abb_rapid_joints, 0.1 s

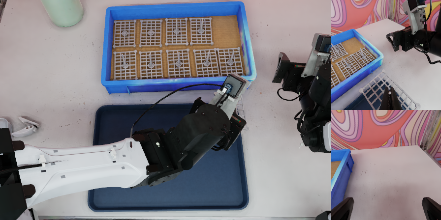R joints 2 98 26 54 8 4, 418 -313 103, 95 -11 -30, -12 -99 -3, 96. L joints -65 101 57 19 -23 -10, 265 -120 158, 69 -60 -40, -65 -76 0, 3. Camera -2 1 725, 41 3 -91, 1 -100 -3
T_ROB_R: MoveAbsJ [2.4,97.9,25.8,54.1,8.0,3.7], vmax, fine, tool0;
T_ROB_R: g_MoveTo 96.2;
T_ROB_L: MoveAbsJ [-65.3,101.2,57.1,19.0,-22.7,-10.3], vmax, fine, tool0;
T_ROB_L: g_MoveTo 3.4;

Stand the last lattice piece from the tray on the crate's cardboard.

T_ROB_L: MoveAbsJ [-61.3,103.9,62.1,16.2,-17.1,-7.4], vmax, fine, tool0;
T_ROB_L: g_MoveTo 0.0;
